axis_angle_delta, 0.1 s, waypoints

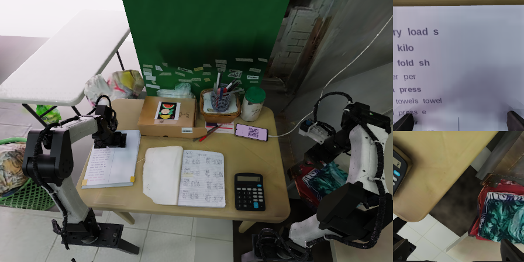R 278 -441 207, 12 12 -99, 65 -76 -1, 93. L 375 372 17, 18 3 -98, 10 -99 -1, 89. Camera -98 -39 877, 56 3 -83, 7 -100 1

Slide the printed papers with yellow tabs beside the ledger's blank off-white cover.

right position: 0.0 0.0 -0.1; rotation: -0.69 0.24 -0.68 0.4; gripper: 9.4
left position: 3.5 0.7 1.2; rotation: 0.08 -1.00 0.05 7.6; gripper: 9.0
